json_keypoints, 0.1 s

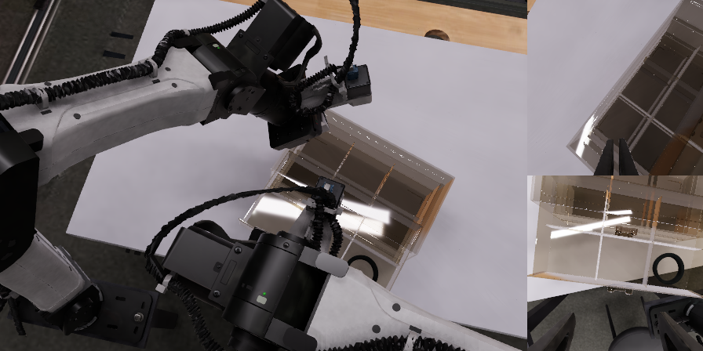R 101 -69 149, 34 -13 -93, -21 -98 6, 76. L 313 -63 119, 19 -60 -78, -96 -30 -1, 5. Camera 14 -40 709, 33 7 -94, 20 -98 0
{"right": {"points": [60.0, -53.0, 261.0, 111.1, -21.5, 146.5, 90.4, -115.5, 152.0]}, "left": {"points": [290.2, 8.3, 212.1, 301.2, -66.9, 118.4, 325.6, -59.4, 118.7]}}

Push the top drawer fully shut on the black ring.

{"right": {"points": [61.5, -39.9, 253.4, 128.6, -14.0, 145.7, 93.4, -105.2, 146.2]}, "left": {"points": [288.4, 13.4, 205.6, 296.8, -57.2, 108.1, 321.6, -49.1, 107.8]}}
